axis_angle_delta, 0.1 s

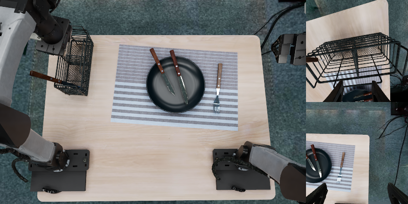R 276 -348 309, 47 2 -88, 3 -100 -1, 93. L 331 258 185, 4 0 -100, 97 -24 4, 44. Camera 26 6 858, 20 -1 -98, 0 -100 1

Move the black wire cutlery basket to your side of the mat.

left position: -0.6 -0.5 -0.6; rotation: -0.06 0.29 0.95 10.8; gripper: 4.4
